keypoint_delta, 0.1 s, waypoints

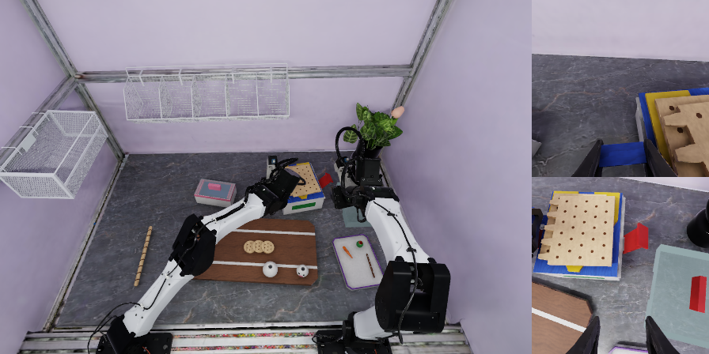R 231 718 520, -17 77 62, 97 1 25, 41. L 12 789 642, -12 48 87, 99 3 12, 35. Camera 881, -1 77 64, 100 1 0

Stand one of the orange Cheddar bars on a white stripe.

R500499500496501499504501501 L500449497465499496535501504
